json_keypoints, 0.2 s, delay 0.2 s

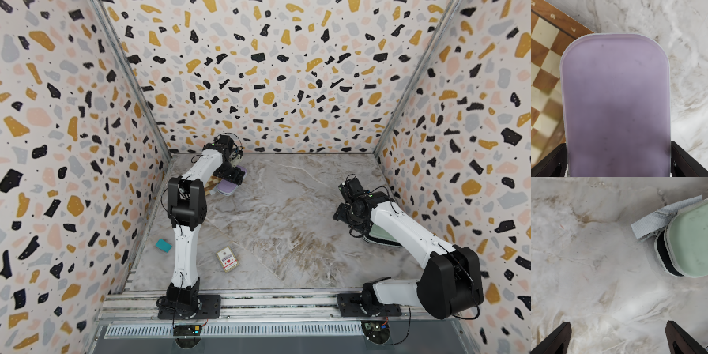R 256 -276 121, 27 -18 -95, -56 -83 0, 82. L 496 198 92, 26 -12 -96, -43 -90 0, 84. Camera -145 62 870, 64 -2 -77, -1 -100 1
{"right": {"points": [224.1, -254.2, 234.3, 284.4, -234.0, 120.5, 227.6, -318.2, 120.8]}, "left": {"points": [465.4, 212.2, 206.5, 474.1, 150.3, 91.5, 518.7, 244.8, 91.5]}}

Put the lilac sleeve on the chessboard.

{"right": {"points": [224.1, -254.4, 234.1, 283.9, -234.4, 120.3, 227.6, -317.8, 120.5]}, "left": {"points": [496.2, 263.5, 221.2, 519.4, 217.2, 108.4, 545.1, 275.0, 107.7]}}
